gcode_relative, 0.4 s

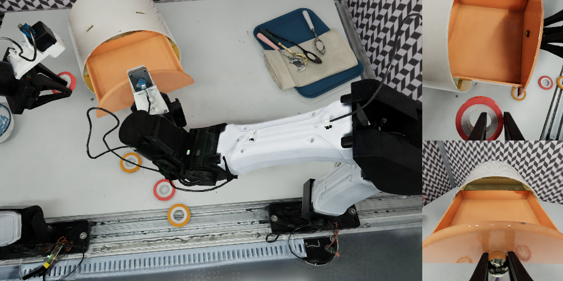R 234 39 208, 91 31 -28, 33 -94 2, 24. L 244 193 241, 29 -59 -75, -89 -46 1, 18. Camera -109 -67 713, 42 -3 -91, -9 -100 -1

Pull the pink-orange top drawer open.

T1 G91 G1 X0.9 Y-0.9 Z1.2 A0.2 B-0.5 C-0.5 S50.1
T2 G91 G1 X19.8 Y-42.8 Z2.0 A6.8 B4.1 C-3.8 S14.7
